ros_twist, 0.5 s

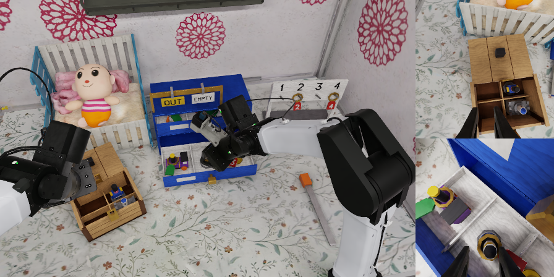R 405 -95 59, 44 45 -78, 69 -73 -3, 37. L 311 220 157, 58 14 -81, 24 -97 0, 21. Camera -119 2 745, 65 -12 -76, -18 -98 0

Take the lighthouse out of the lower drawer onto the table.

right_twist: {linear: {x: 0.000, y: -0.001, z: -0.003}, angular: {x: 0.00, y: 0.01, z: 0.00}}
right_gripper: {position: 0.038}
left_twist: {linear: {x: 0.000, y: 0.000, z: 0.000}, angular: {x: 0.00, y: 0.00, z: 0.00}}
left_gripper: {position: 0.021}
